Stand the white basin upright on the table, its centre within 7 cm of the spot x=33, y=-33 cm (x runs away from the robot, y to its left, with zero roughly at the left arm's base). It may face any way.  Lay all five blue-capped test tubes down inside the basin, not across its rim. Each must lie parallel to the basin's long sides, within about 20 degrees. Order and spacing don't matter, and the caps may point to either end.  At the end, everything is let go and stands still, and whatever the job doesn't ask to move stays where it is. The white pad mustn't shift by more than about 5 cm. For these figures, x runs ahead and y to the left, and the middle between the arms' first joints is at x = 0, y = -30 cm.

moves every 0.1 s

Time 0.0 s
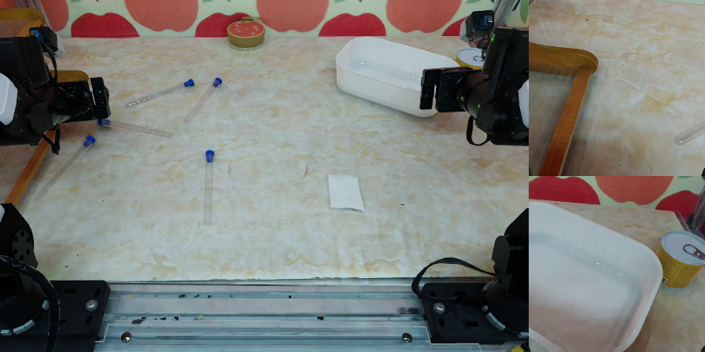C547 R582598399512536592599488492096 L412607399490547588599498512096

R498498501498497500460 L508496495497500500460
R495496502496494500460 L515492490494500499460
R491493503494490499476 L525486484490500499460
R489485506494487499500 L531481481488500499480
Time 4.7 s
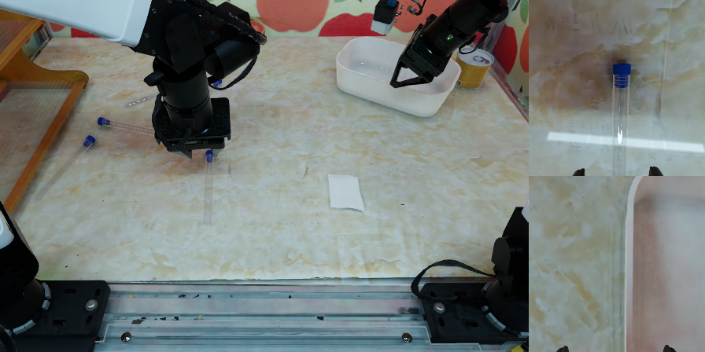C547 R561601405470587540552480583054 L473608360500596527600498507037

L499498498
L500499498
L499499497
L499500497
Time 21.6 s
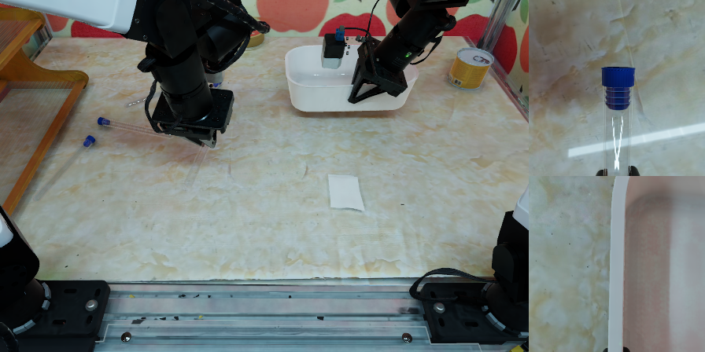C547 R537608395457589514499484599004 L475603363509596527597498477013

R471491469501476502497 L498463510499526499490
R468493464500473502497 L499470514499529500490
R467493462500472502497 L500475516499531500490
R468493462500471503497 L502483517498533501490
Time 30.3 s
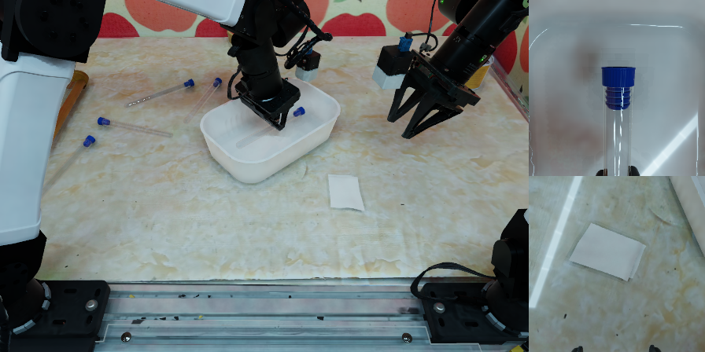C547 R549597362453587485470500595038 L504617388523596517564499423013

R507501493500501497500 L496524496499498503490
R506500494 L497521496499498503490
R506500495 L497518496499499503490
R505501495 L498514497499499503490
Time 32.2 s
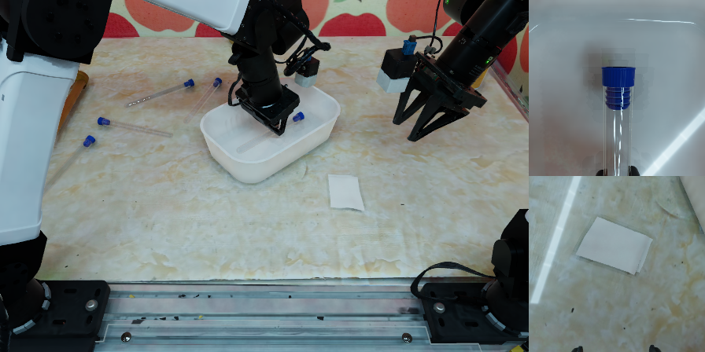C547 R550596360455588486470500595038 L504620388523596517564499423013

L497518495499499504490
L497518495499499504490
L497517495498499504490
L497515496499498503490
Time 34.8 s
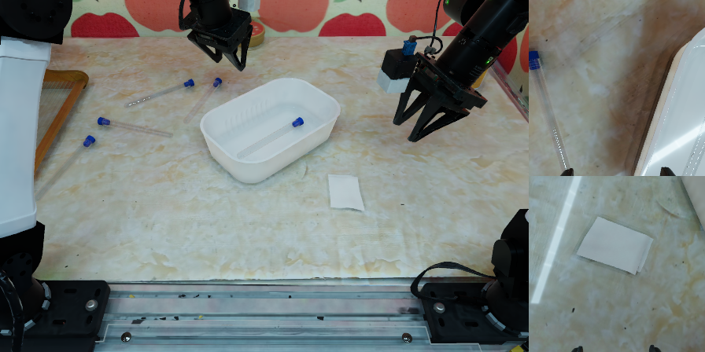C547 R550597360455588486470501595038 L482595407516596522583499444050

L467509524498489503500
L473510519498491503500
L473518517497491503500
L476526516497490503500
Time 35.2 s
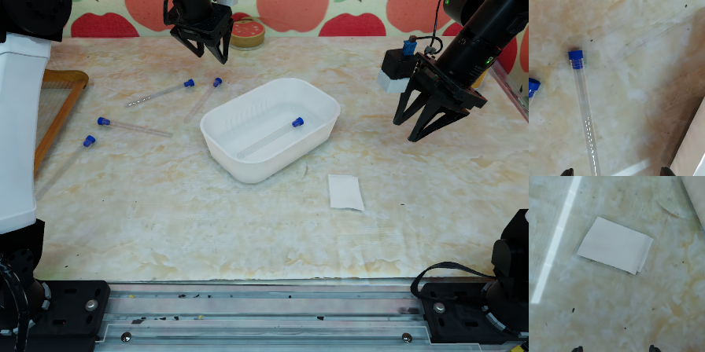C547 R550597360455588486470501595038 L473597413514596522587499452050

L475532519498489503500
L479541517499489502500
L485548512499490502500
L492551506499492502500
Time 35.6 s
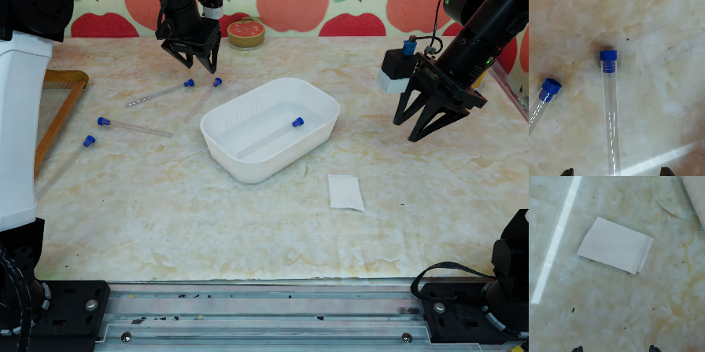C547 R550597360455588486470501595038 L467604417512597523591498459050

L498550504499494502500
L499543503500495502500
L500536503500495502500
L500529503501496502500
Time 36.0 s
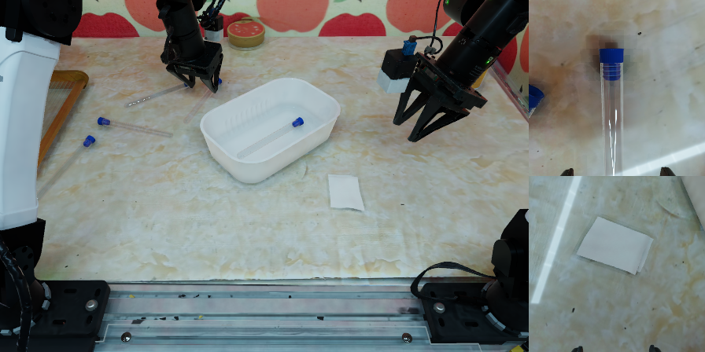C547 R550597360455588486470501596038 L467617418511597522593498462050

L500527501500496502500
L499526499499497502500
L499525497499497502500
L499525496498497503500
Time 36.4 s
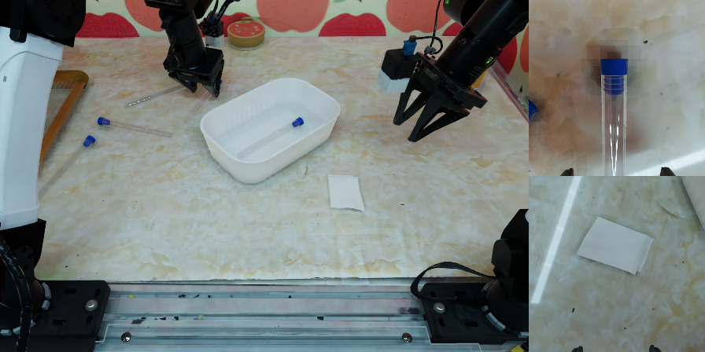C547 R550597360455588486470501596038 L467620419511596524593498463050

L499525495498497503500
L499521496498497503500
L498521496498497503500
L498522495498497503500
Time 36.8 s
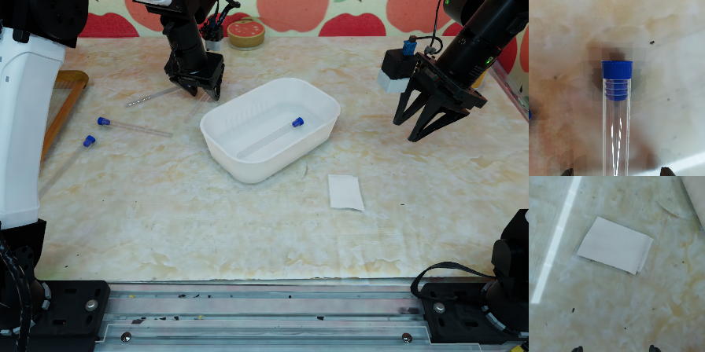C547 R550597360455588486470501596038 L467623420511596525593498465050

L498521495498498503500
L498520493497498503500
L498517494497498503500
L498515494497498503500
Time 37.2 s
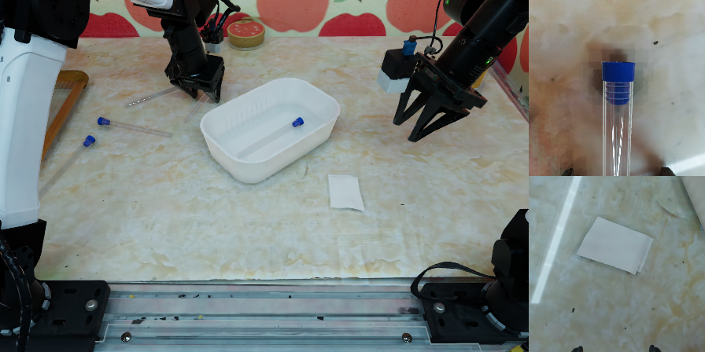C547 R550597360455588486470501596038 L467624420511596525594498465050

L498515494497498503500
L498515494497498503500
L498515494497498503500
L498515494497498503500
L498513494497498503500
L498513495498499503500
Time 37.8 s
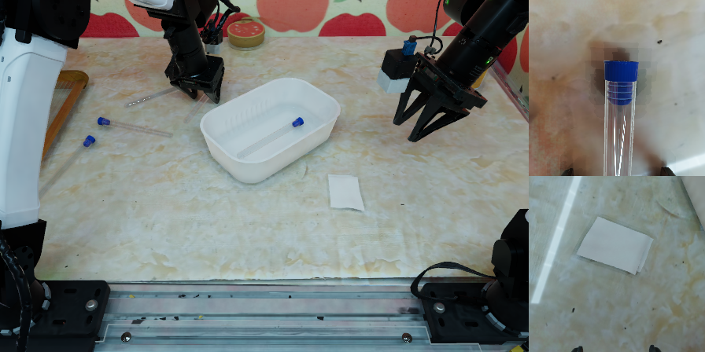C547 R550597360455588486470501596038 L467624420511596524594498466050

L498513495498499503500
L497513495498500503500
L497513495498500503500
L498512495498500503500
L498513495498500503500
L498513495498500503500
L497513495498500503500
L498513495498500503500
L498513494498500503460
L498513494498500503460
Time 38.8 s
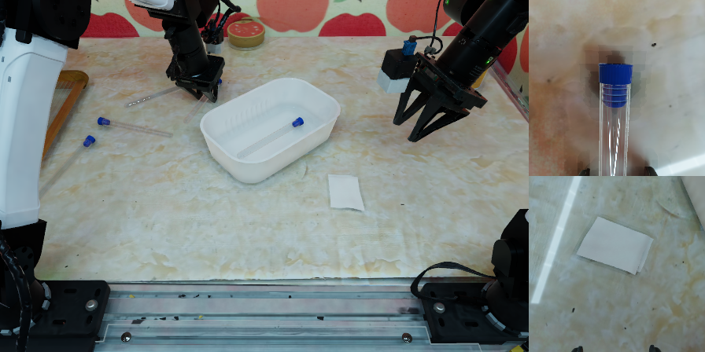C547 R551597360455588486470501596038 L468624420511596525594498466031

L495513494497499503469
L494514493497499504488
L494514493497499503489
L493514493497499503489
L493514493496499503490
L493503493496500503490
L494492493497502503490
L494468493497505503490
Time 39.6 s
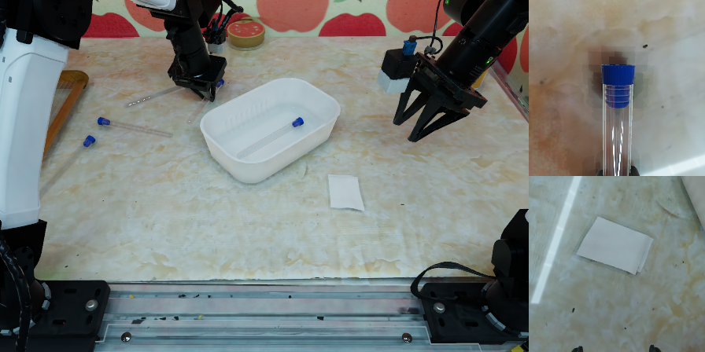C547 R551597360455588486470501596038 L468624419511596524594498465012

L495444495497507503490
L503425491499511502490
L511416486501514501490
L519434472500515501490
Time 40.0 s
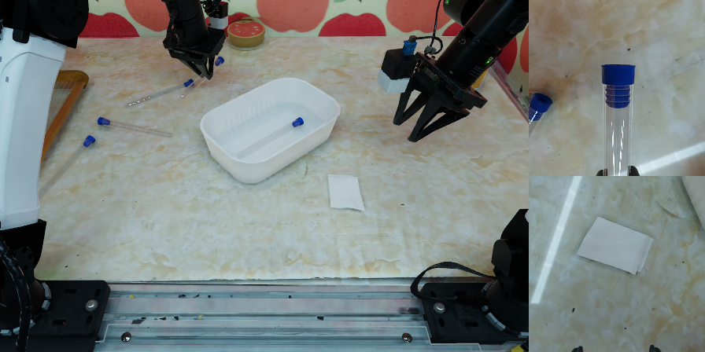C547 R551597360455588486470501596038 L469610420510597522591500459012

L526452463499515501490
L534468458499515500490
L527478467499512500490
L525484469500511499490
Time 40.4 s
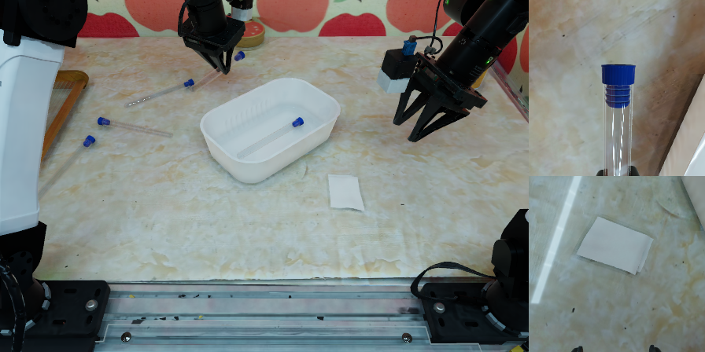C547 R551597360455588486470501596038 L479601409512597519584500446012

L526484469501510499490
L529484467501510499490
L527481475503509498490
L530480474503509497490
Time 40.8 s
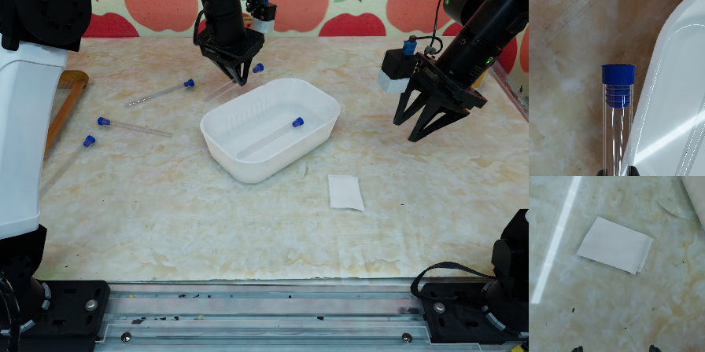C547 R551597360455588486470501596038 L488602400512598516578500438012

L529482473503509497490
L531482471503509497490
L525482476503507497490
L528485475503507497490
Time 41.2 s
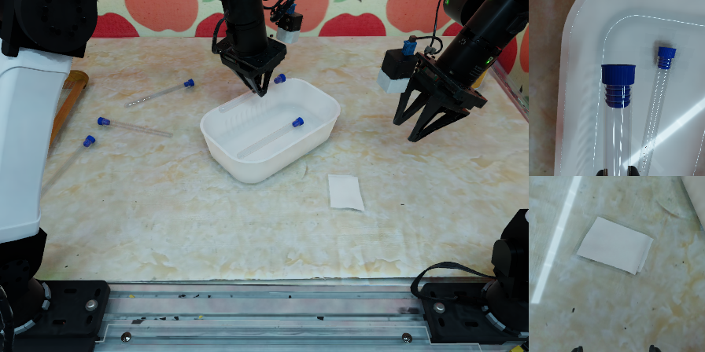C547 R551597360455588486470501596038 L497602392514598514572500430012

L528489474503507497490
L531492472503508497490
L524490479503506496490
L517501486503504496490
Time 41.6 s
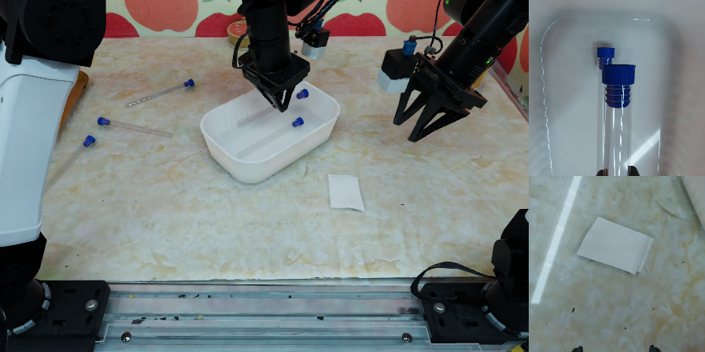C547 R551597360455588486470501596038 L506604384515598513565500424012

L509514494503502496490
L505525497503500497490
L506517500503500496490
L508514503504500495490
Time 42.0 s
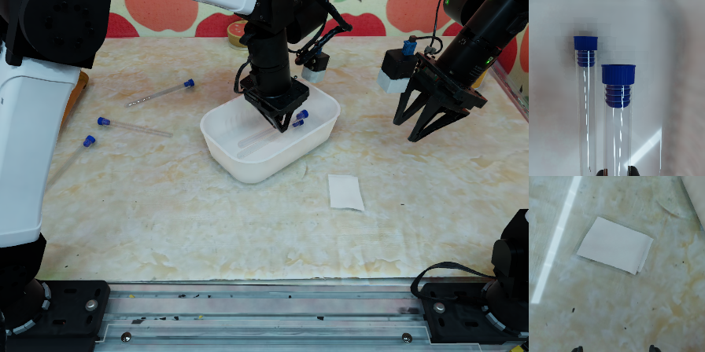C547 R551597360455588486470501596038 L505613382515598512565500424012

L508514505504500495490
L506518503503500497490
L504518502502500498490
L504517502
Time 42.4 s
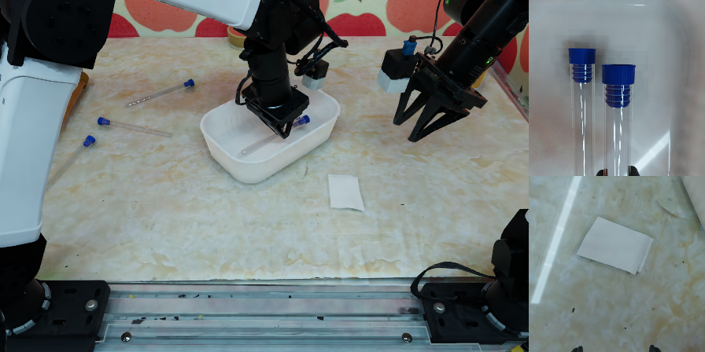C547 R551597360455588486470501596038 L506618383517597515565500424012

L503516500
L503511500
L502509500
L502509499
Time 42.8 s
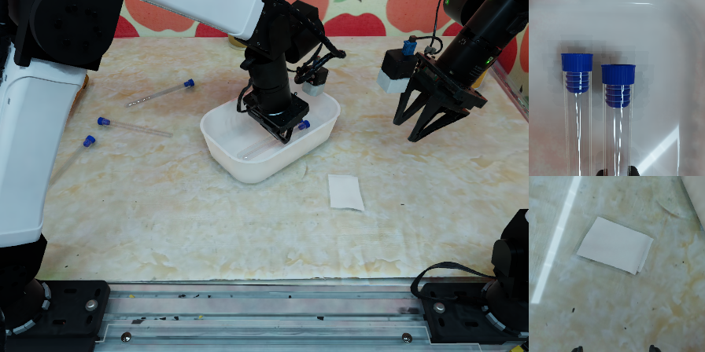C547 R551597360455588486470501596038 L507621383518597516565500424012

L501511498
L500513498
L500512498
L500508498
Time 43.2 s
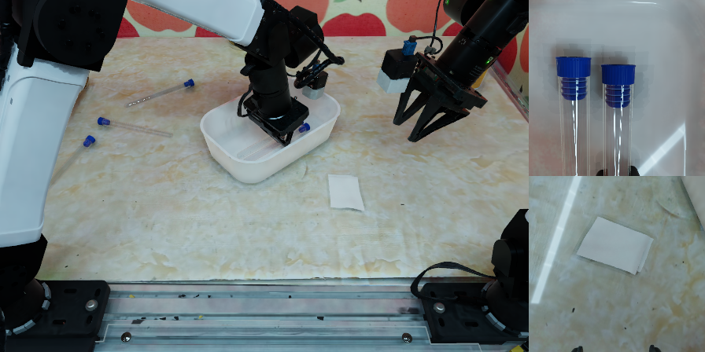C547 R551597360455588486470501596038 L507623384519597516565500424012

L500507497
L499507496
L499507496
L498507496
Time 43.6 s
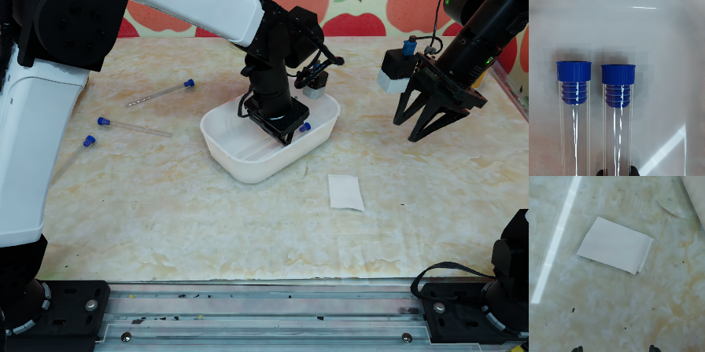C547 R551597360455588486470501596038 L507623384519597517565500424012

L498507496
L498507495
L498507495
L498506495
L498506495
L498507495
L498507495
L498507495
L498507495498500501514
L498506495498500501512
L497506495498500501510
L498506495
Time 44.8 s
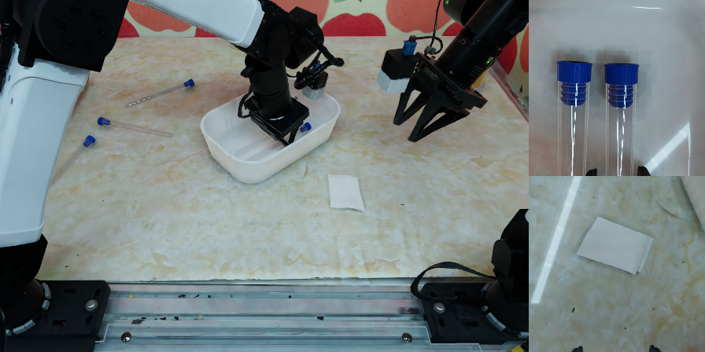C547 R551597360455588486470501596038 L507624384519597517565501424024

L498506495
L498506495
L498495495498498501500
L498484495498496501500
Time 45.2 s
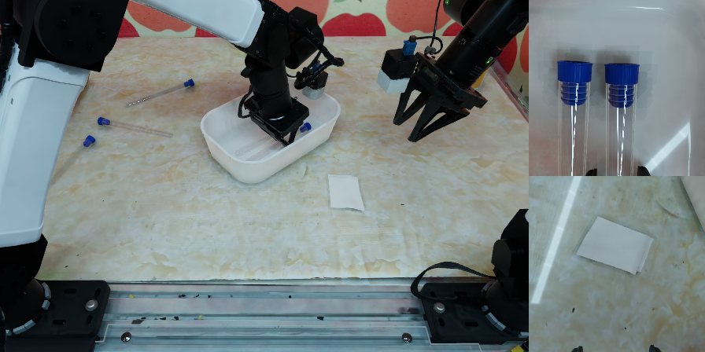C547 R551597360455588486470501596038 L507624384519597517566500425024

L498461495498491501500
L499437497499487501500
L497422501501482499526
L489417503503477498526
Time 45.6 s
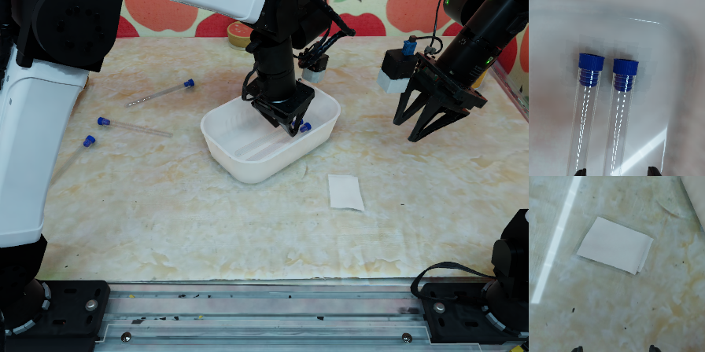C547 R551597360455588486470501596038 L508613384515598516574499433042

L472433501502474499514
L462451501502472500500
L454470504501470501500
L449482507502469501500
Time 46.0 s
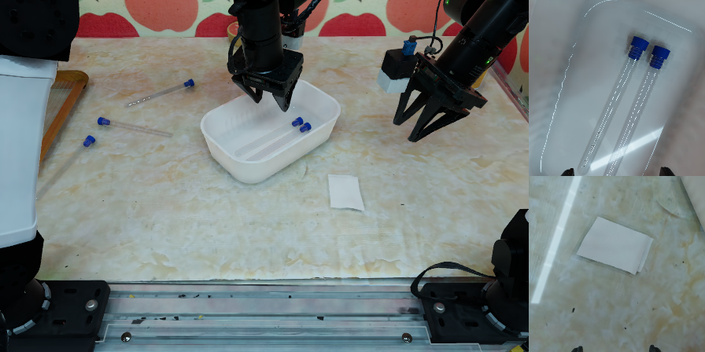C547 R551597360455588486470501596038 L499602384511598519589499454049

L448487508502469501500
L450486509503470500500
L454483511505470499500
L455482511506470499500
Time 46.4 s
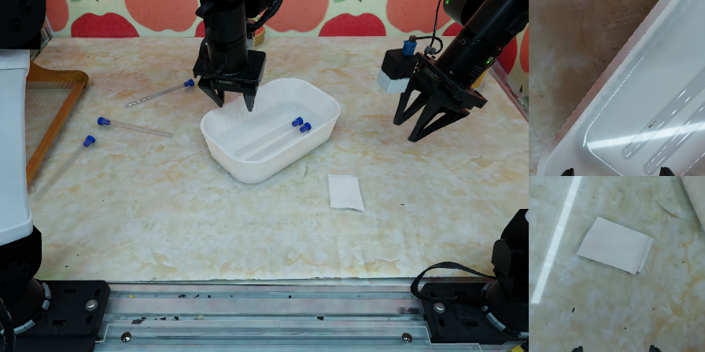C547 R551597360455588486470501596038 L484603385502598519598501482049

L455482511506470499500
L455483511506470499500
L454484511506470499500
L454485511506471499500
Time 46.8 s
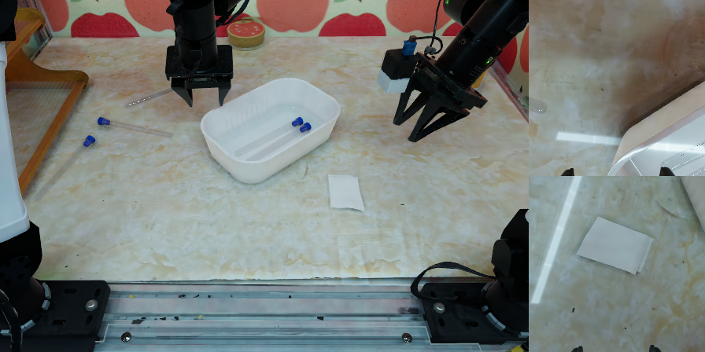C547 R551597360455588486470501596038 L470604388496598519599502511049

L454485510506471500500
L454485510506471500500
L454485509506471501500
L453486508506471501500
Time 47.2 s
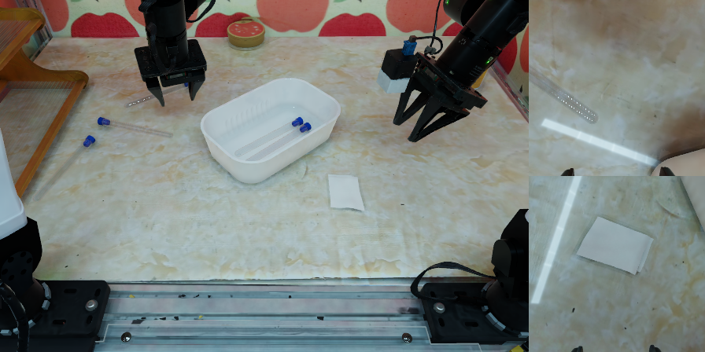C547 R551597360455588486470501596038 L459604390491598518594502535049

L452486507505471501500
L452487506505471501500
L454489506505471502500
L456492505504471502500
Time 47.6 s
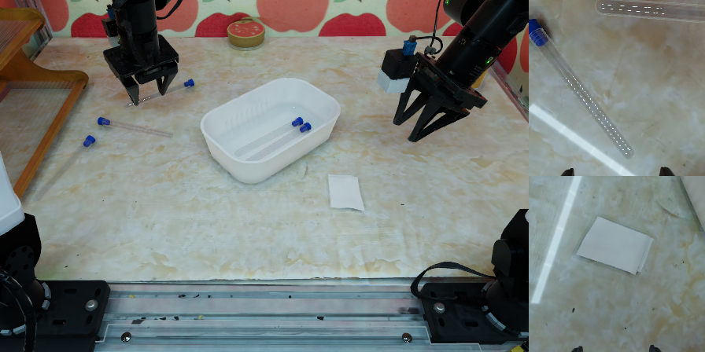C547 R551597360455588486470501596038 L444605394485598516577501563049

L460500503504471502500
L463508502503471502500
L471521500502472503500
L477531501501473503500
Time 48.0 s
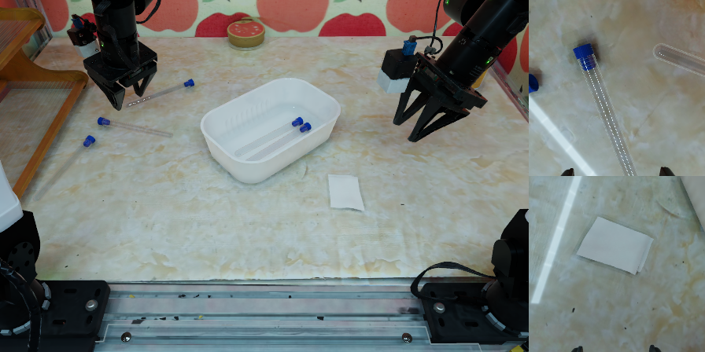C547 R551597360455588486470501596038 L435607394482597514559499580049

L485525501501480503500
L489523501502483503500
L492518503503486503500
L493518503503487503500
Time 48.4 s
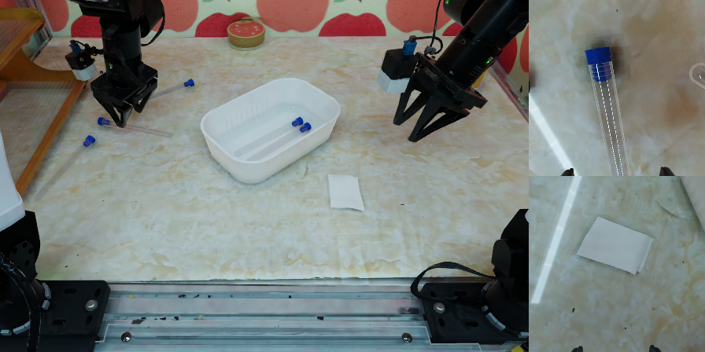C547 R551597360455588486470501596038 L433618394479597510543500590049

L493516501502490503500
L493513500501491503500
L494509500501492503500
L494508501501493503500
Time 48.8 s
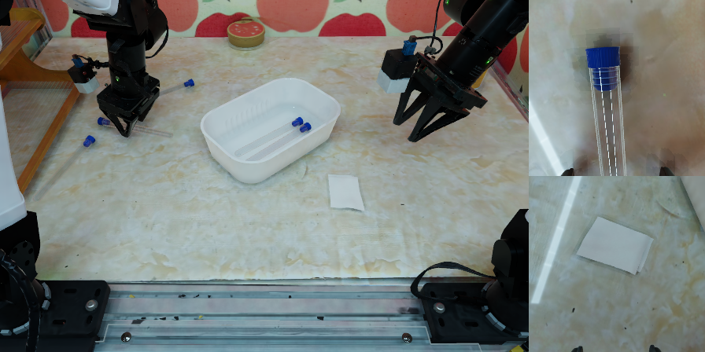C547 R551597360455588486470501596038 L433623395479597509536500593049

L494507499501494503500
L494506498500495503500
L494505498500496503500
L494508497499496504500
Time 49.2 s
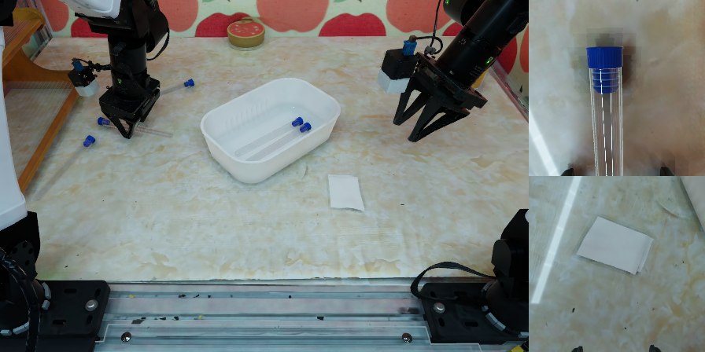C547 R551597360455588486470501596038 L433624395479597509532498595049

L494511497499496504500
L494511497499497504500
L493511496498498504500
L493511495497499503500
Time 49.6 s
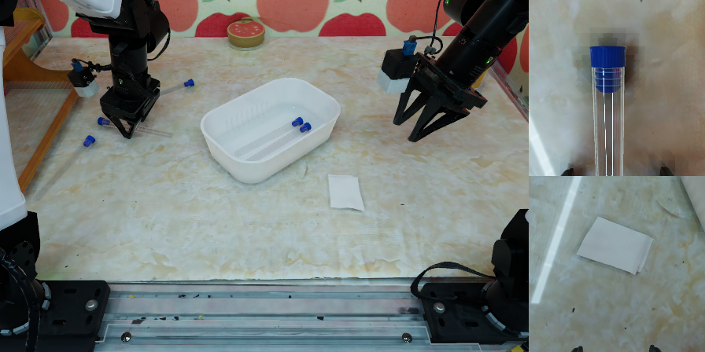C547 R551597360455588486470501596038 L433624395478597509530498595049

L493511495497499503500
L493511495497499503500
L493511495497499503500
L493511495497499503500
L493511495497499503500
L493511495497499503500
L493511495497499503500
L493511495497499503500
L493511495497499503500
L493511495497499503500
L493511495497499503500
L493511495497499503460
L493511495497499503460
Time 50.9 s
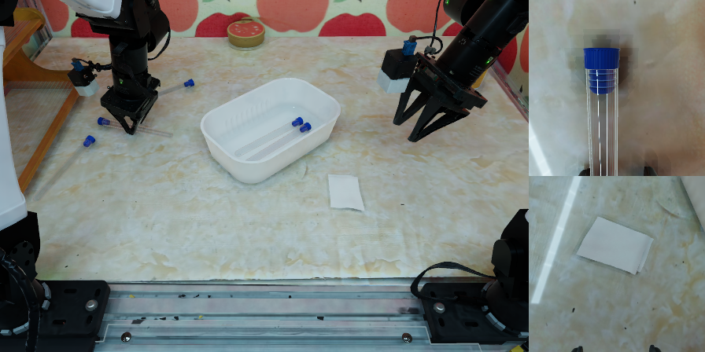C547 R551597360455588486470501596038 L434624397479597512530495595022

L493510493497499503470
L492510487494499504488
L492510487494499504489
L492510487494499504489
L492510487494499504490
L492503487494503504490
L492496487494507504490
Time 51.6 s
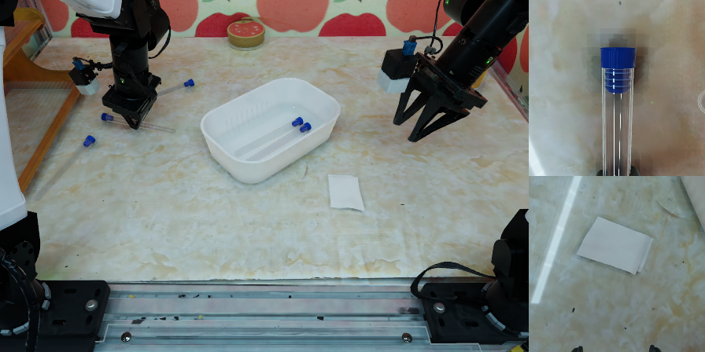C547 R551597360455588486470501596038 L434624398479597513530494595012

L492479488494515504490
L492463488494522504490
L493449488495527504490
L496435495499530503490
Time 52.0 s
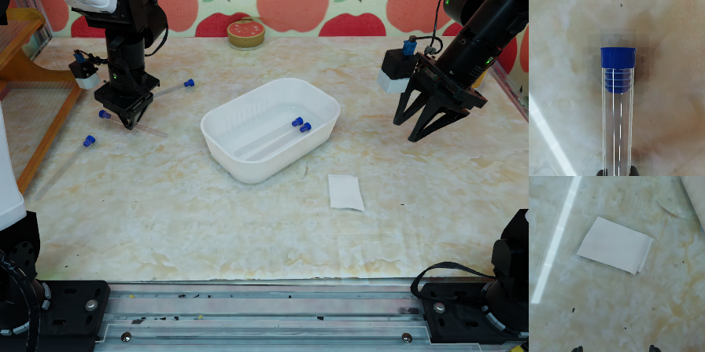C547 R551597360455588486470501596038 L433620394478597509547502588012

L502433501502531501490
L507437504503531500490
L513447501502531500490
L519455499501532500490
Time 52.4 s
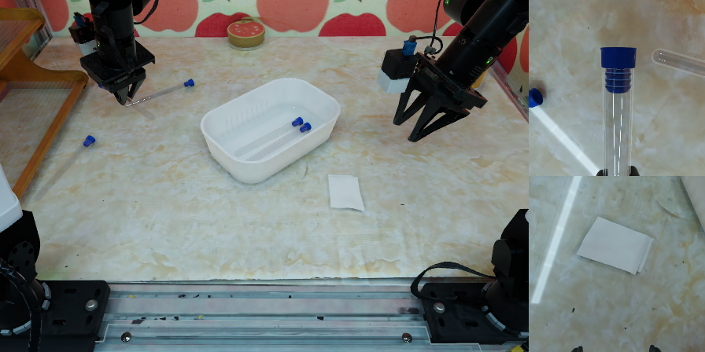C547 R551597360455588486470501596038 L434607395480597515566502575012

L525461498501533500490
L531463499502533499490
L535467500504532499490
L536469501505532498490
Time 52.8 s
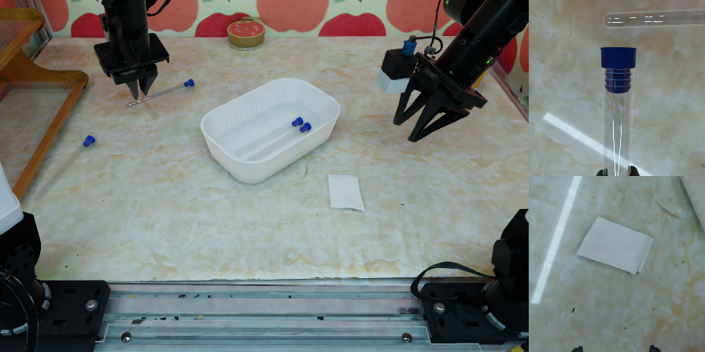C547 R551597360455588486470501596038 L442603393484597516585505552012

L538472502505531498490
L540473504506531497490
L542473505506531497490
L542475505506531497490
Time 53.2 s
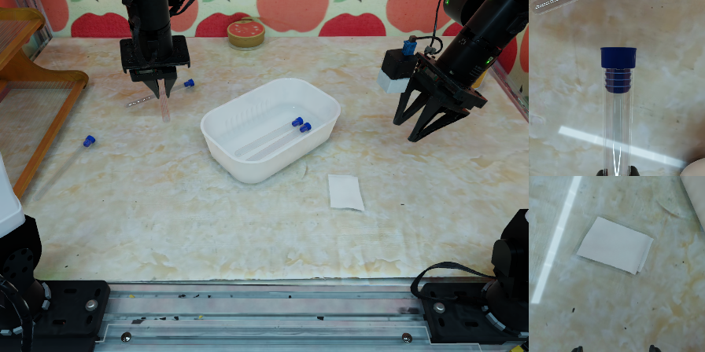C547 R551597360455588486470501596038 L454602391491598519597505522012

L542477505505531497490
L542480504505531497490
L543484504504531497490
L543486504503531497490
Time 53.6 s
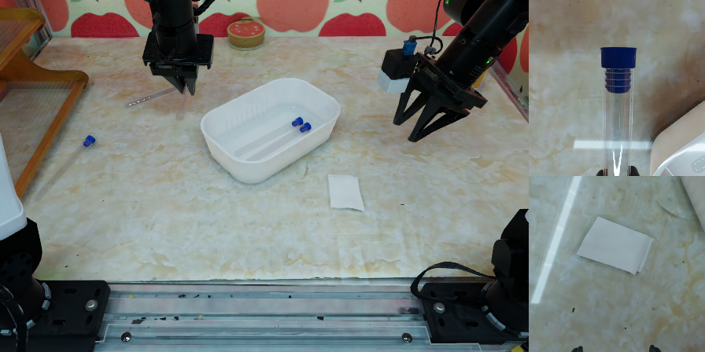C547 R551597360455588486470501596038 L464600391497598521600504497012

L544486505503531497490
L544485505504531497490
L544485503504532497490
L544485502504532497490
